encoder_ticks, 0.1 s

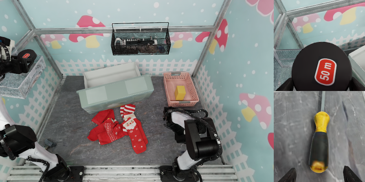R joints 7 90 41 -56 36 110, 185 -379 50, -14 -61 -78, -99 16 5, 65. L joints 33 97 123 -54 35 26, 418 466 447, 91 -8 -40, -14 -98 -12, 75. Camera -120 -78 881, 62 0 -78, 0 -100 0
2128,3075,2519,1413,2457,3299,65,2424,3154,3445,1431,2451,2342,75

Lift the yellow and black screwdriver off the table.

2086,3102,2469,1518,2498,3288,65,2316,3146,3387,1423,2572,2384,62
